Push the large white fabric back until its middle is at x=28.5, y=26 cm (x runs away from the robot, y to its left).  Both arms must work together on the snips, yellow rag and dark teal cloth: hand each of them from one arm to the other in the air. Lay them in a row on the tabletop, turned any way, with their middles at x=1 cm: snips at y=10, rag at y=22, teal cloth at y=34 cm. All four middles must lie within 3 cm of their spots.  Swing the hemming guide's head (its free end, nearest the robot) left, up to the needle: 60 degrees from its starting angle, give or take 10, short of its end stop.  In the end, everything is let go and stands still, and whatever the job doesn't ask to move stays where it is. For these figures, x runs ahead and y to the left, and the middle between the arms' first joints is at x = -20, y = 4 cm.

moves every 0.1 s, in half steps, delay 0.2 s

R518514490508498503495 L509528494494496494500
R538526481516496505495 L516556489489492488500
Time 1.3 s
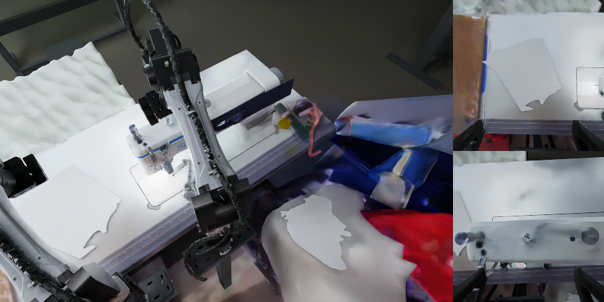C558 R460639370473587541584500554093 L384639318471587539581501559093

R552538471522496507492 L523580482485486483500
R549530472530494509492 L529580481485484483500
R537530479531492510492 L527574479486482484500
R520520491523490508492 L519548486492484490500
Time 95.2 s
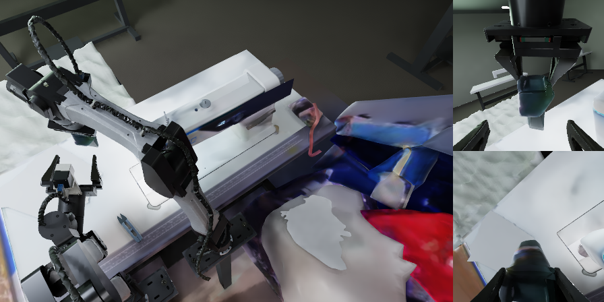C558 R402649365477587543596527497051 L401652345494476597596524513082

R501480491501502506500 L497504501
R503480492501502506500 L499504502
R503484495 L499504502
R505490496 L499504502
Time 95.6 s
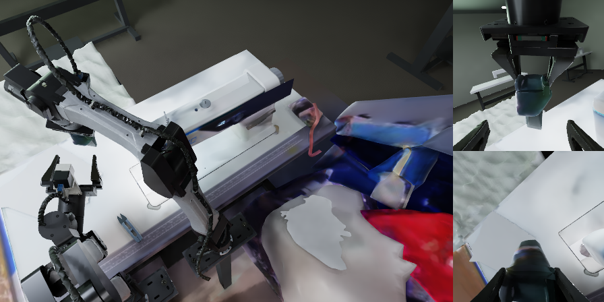C558 R402648365476587544596528497051 L401652345494476597596524513082

R505490496 L497504501
R504490498 L499504502
R504490498 L499504502
R503490499 L499504502
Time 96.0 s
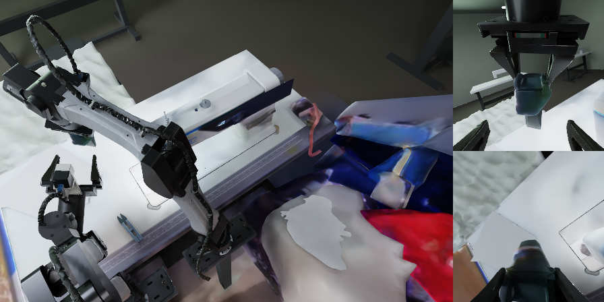C558 R402648364476587544596528496051 L401652345494476597596524513082

R503492499 L499504502
R501496498
hold
hold
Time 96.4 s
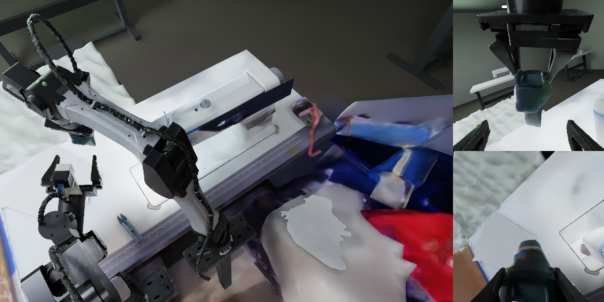C558 R402646364475586544596529496051 L401653346493476597596524512082

hold
R499504502
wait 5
L502494515499502494500
L503488533499506487500
L502482546499506483500
L494478546500504481500
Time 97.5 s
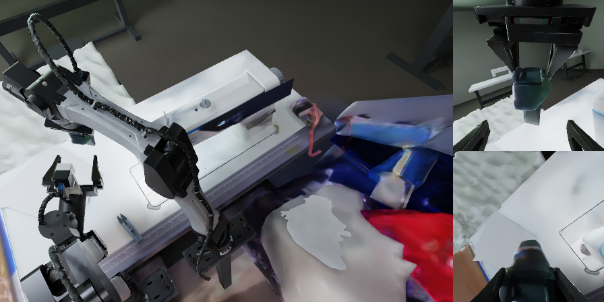C558 R402646364475586544596529496051 L402653347495477597597523511082

L491482540500502481500
L489486533500500486500
L489488529500498488500
L491486525501496491500
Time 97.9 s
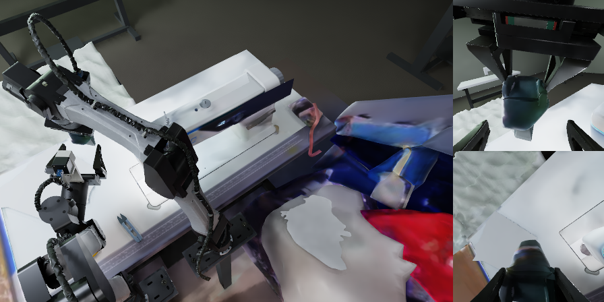C558 R402646364475586544596529496051 L403651353498478598599516506082

L492486516502496494500
L490486515
L489486517
L492486521
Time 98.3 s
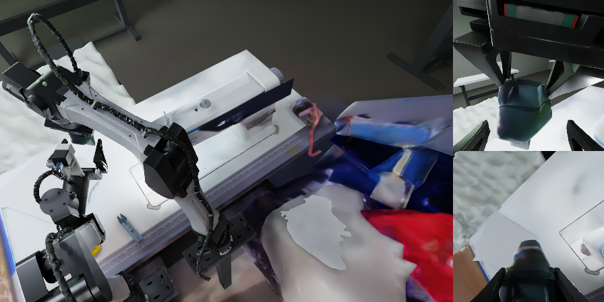C558 R402646364475586544595529496051 L403651357497480598599512506082

L493484519
L492484512504498500495
L491484506503498502495
L493486503503498502492
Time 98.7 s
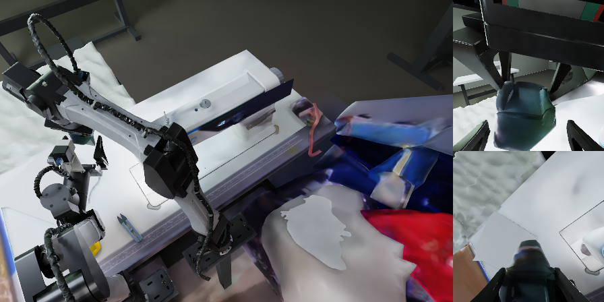C558 R402646364475586544595529496051 L403651359497480598599511506082

L493484503503498502492
L494484501503498502492
L494484501503498502492
L494486501503498502492
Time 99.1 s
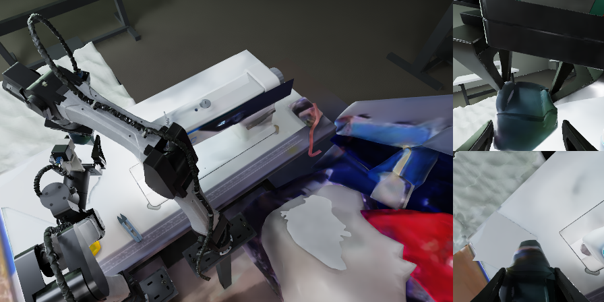C558 R402646364475586544595529496051 L402651360497480598599511506070

L497490501503498502492
L498492499502498501492
L500494500502498501492
L501494498502500501492
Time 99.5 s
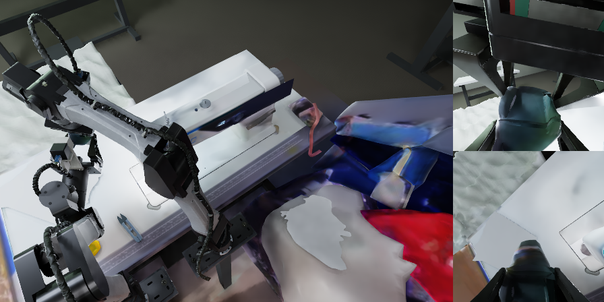C558 R402646364475586544595529496051 L402650360496479598599511507060

L501496498502500501492
L501496498502500501495
L503496499502500501495
L501496498502500501506
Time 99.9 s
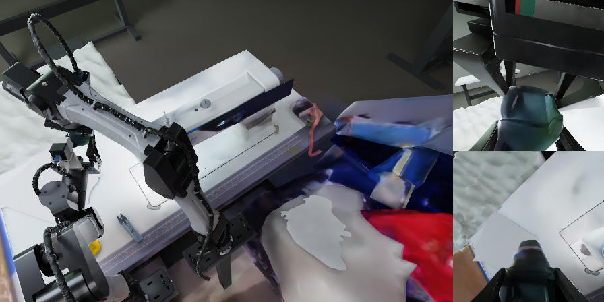C558 R402646364475586545595529496051 L402650360495479598599511507056

L501496498
L501496498
L501496498
L501496498
L501496498
L501496498
L501496498
L501496498
L501496498
L501496498
L501496498
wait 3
R500500500500498500522
R500500500500498500522
R500500500500498500514
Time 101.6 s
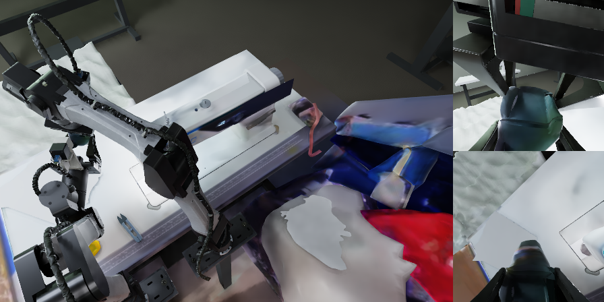C558 R402646364475586544595529496055 L402649360495479598599511507056

L498512503
L497518505495500497500
L497518505495500497500
L497516505
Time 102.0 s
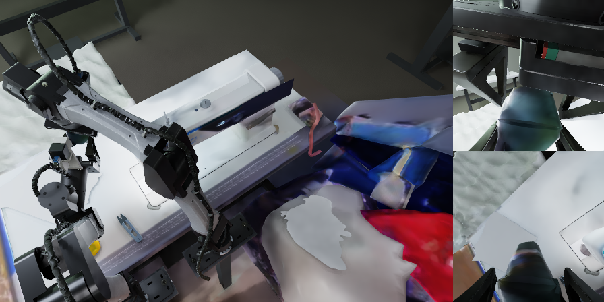C558 R402646364475586544596529497072 L402647359496476597599513507056

L498514503
R503482495506502502500 L498512503
R507464493513506501500 L499510502
R532448502523508501500 L479516492492494495500
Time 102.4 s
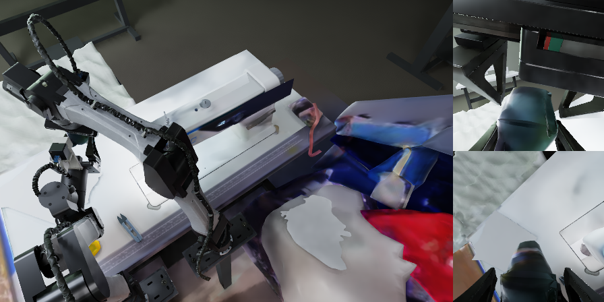C558 R402646364475586544596529497072 L402648360496477597599512507056

R558432509531512500500 L460520477487488494500
R561438513527512503500 L465518477487488494500
R559442511524510503500 L454522468484484492500
R555456514521510501500 L439530461480478490500
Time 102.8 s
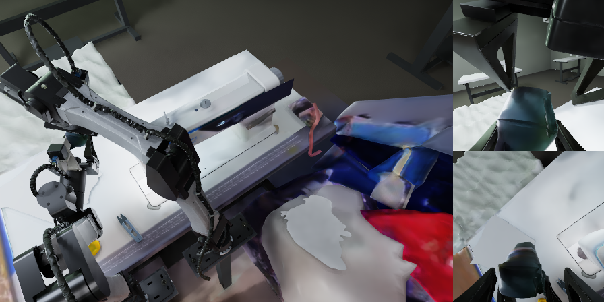C558 R405642364476582551596529498072 L398650358492482598599510510056

R547468516517508499500 L432538457477478488500
R534474514514506500500 L429542455474478488500
R523474512511506502500 L432546454473478487500
R516474508510504504500 L437540458474480488500
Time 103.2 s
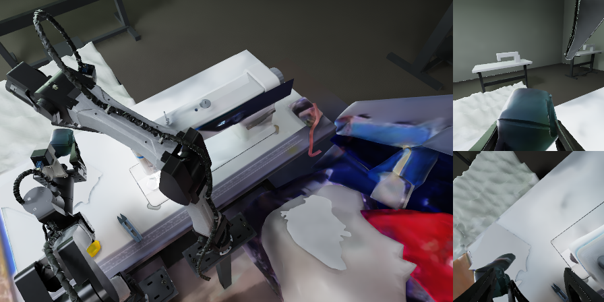C558 R411639365478579557596528498072 L387653352478490597597506522056

R515476507508504503500 L438534460476482489500
R516476505508504503500 L435526461475482491500
R516476505507504504500 L436520462477482492500
R514478504507504504500 L438522460477482492500
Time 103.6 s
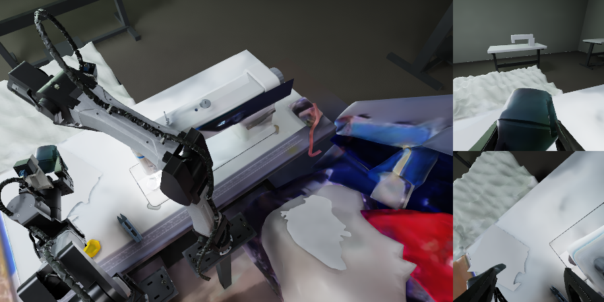C558 R411639365479579558596528498072 L376661345465505594594502535056

R511482502505502503500 L437524458477482492500
R504490500 L436524459477480492500
L431526459475480491500
R497502501 L430532458473478490500
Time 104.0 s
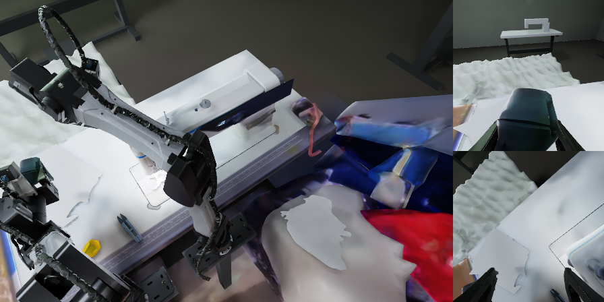C558 R413636366478576561595530497072 L365664338455517588589502545056

R496502500 L431534456474478488500
R496502500 L430534453474478488500
R496502500 L430534450474478488500
R497502501 L433530453475478491500
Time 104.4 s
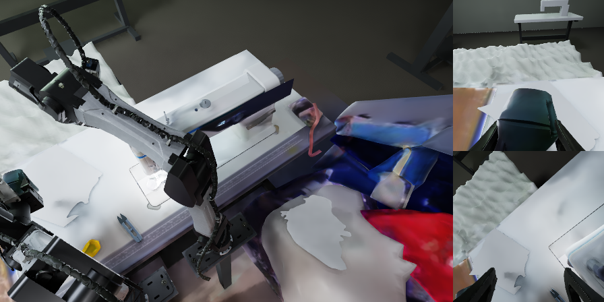C558 R414636366478576561595530497072 L355669333447529580584503554056

R497502501 L451536443470480488500
R496502500 L467542432466482483500
R497502501 L481532440472488485500
R497504501 L506534438471494482500
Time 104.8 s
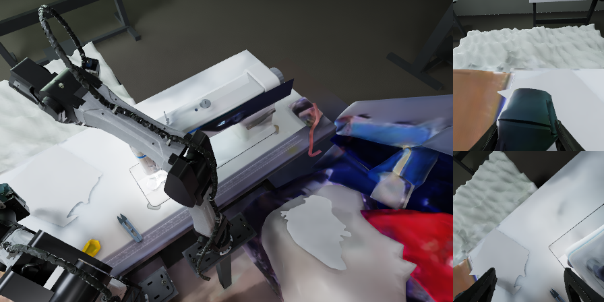C558 R414635366478576561595530497072 L346674325441542569577505563056

R497504501 L531540437471500479500
R497504501 L535532444474502481500
R497504501 L545520444475504484500
R498504499 L554516442475506484500
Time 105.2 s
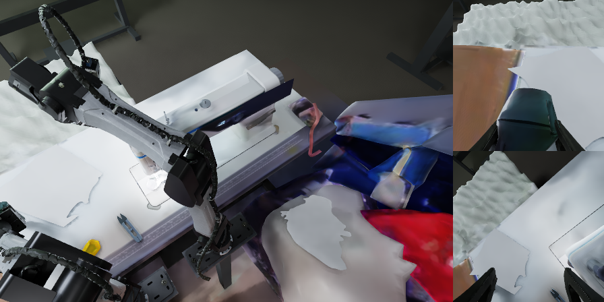C558 R413635366478576561595530497072 L346681315443557559575507566056

L547510449478506486500
L552518445477506483500
L557526444475508479500
L548520450480506483500
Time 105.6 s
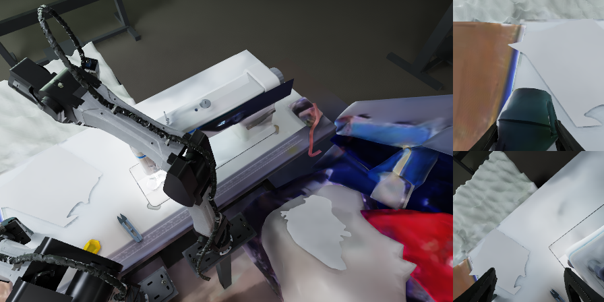C558 R413636366478577561596529497072 L352685307449568552576508565056

L551526450479508482500
L555532447479508482500
L547526456481506485500
L552530452479506484500
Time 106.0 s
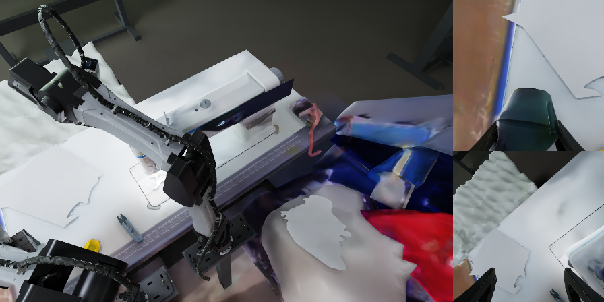C558 R413636366478577561596529497072 L359690298458579544578507562056

L561542449478508479500
L555540454481506481500
L560548450479506477500
L563550450479506477500
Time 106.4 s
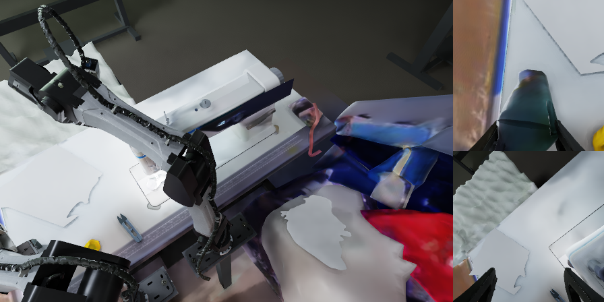C558 R413636366478577561596529497072 L364695291464586536579508561056

L553542458482506479500
L557546455482506479500
L557552455481506478500
L563560450480506475500
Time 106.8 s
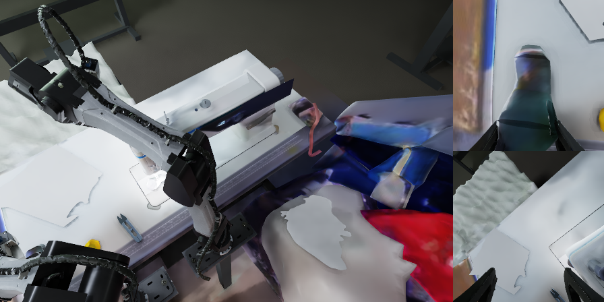C558 R413636366478577561596529497072 L369700285470591529580508559056

L562562452480506475500
L555552459484506480500
L548544466487504483500
L537532479492504486525
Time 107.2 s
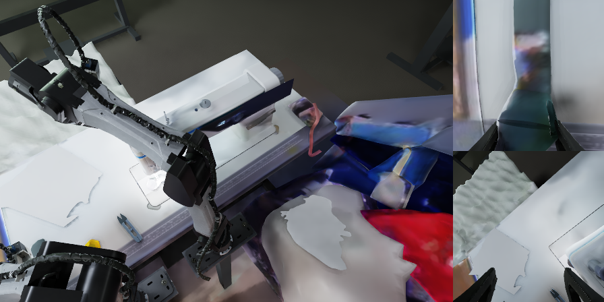C558 R413636366478577560596529497072 L375707278477595520582507557056

L531522489496504488525
L523512493498502492515
L521508497500502493500
L520508498502500494500
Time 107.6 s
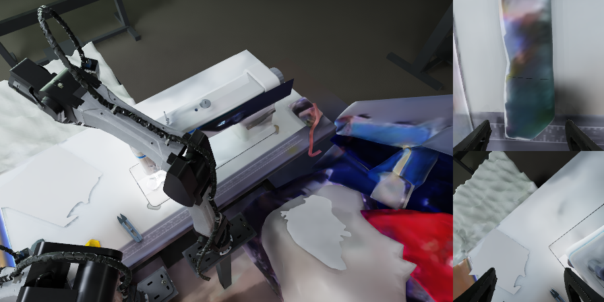C558 R413636366478577560596529497072 L378711275481597516583507556079

L520508498502500494500
L517506499502500494500
L511500502
L508478503
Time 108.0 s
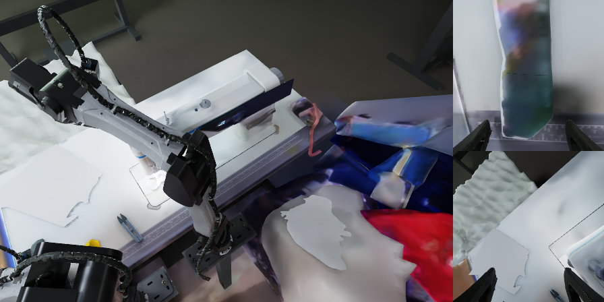C558 R413636366478577560596529497072 L379712275483597515583506556080

L505458503
L501436503
L491422504
L495420504
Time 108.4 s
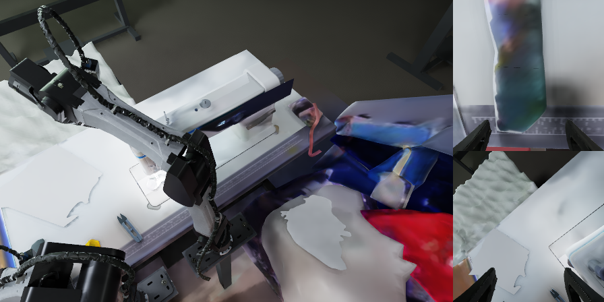C558 R413636366478577560596529497072 L381710274485598515583504556080

L502426504
L508436503
L508444503
L507460504
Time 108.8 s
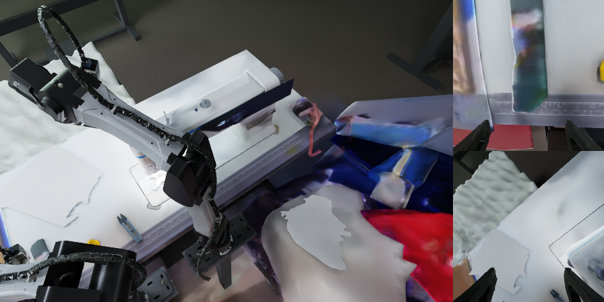C558 R413636366478577560596529497072 L379699274482597515583506556080

L503464502
L501466503
L496464502
L493464503
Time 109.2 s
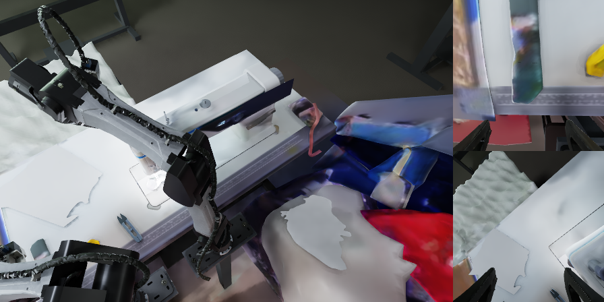C558 R413636366478577560596529497072 L380694274485598515583504556080

L495466504
L495466504
L495468504
L493472503
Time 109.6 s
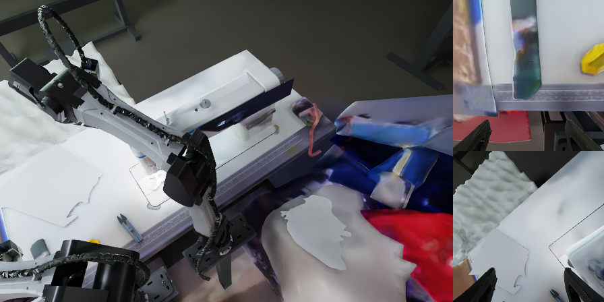C558 R413636366478577560596529497072 L380691274486598515583504556080

L493478503
L493482503
L493484503
L491484504
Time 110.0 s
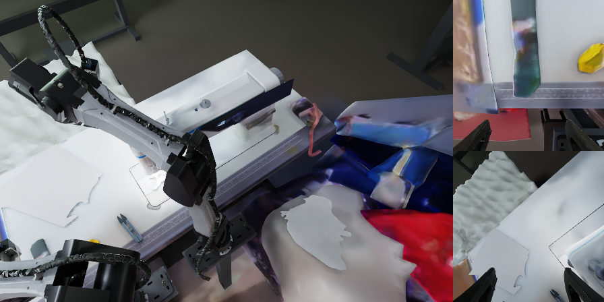C558 R413636366478577560596529497072 L381689274486598515583503556080

L491486504
L493490503
L498496503
hold
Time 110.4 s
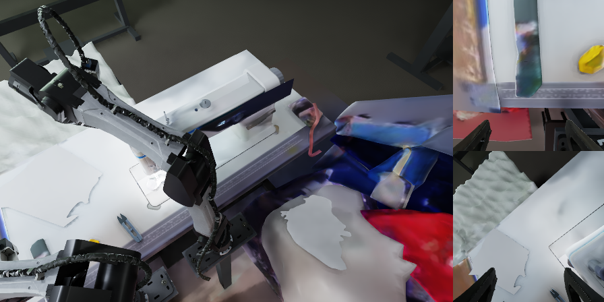C558 R413636366478577560596529497072 L379687275484598515583505556080

hold
hold
hold
hold
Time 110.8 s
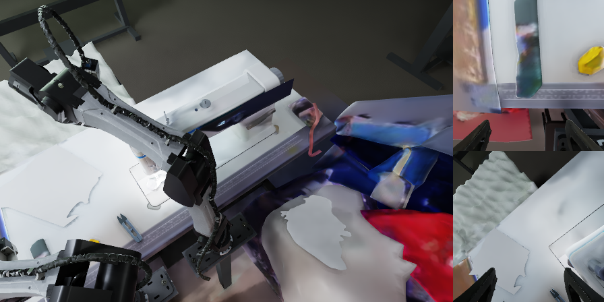C558 R413636366478577560596529497072 L380687275484597516583505556080

hold
hold
hold
hold
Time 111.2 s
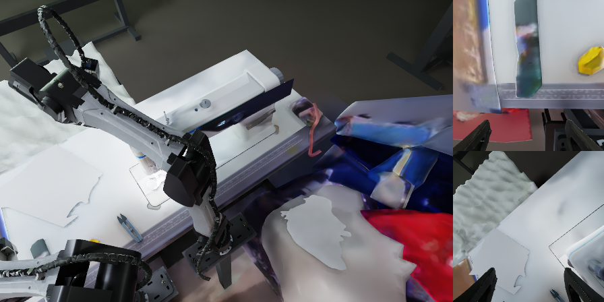C558 R413636366478577560596529497072 L380687275484597516583505556080

hold
hold
hold
hold
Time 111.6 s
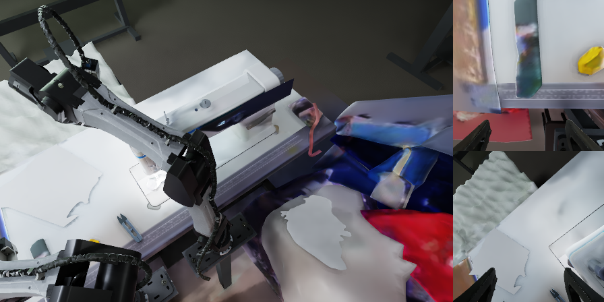C558 R413636366478577560596529497073 L380687275484597516583505556080

done
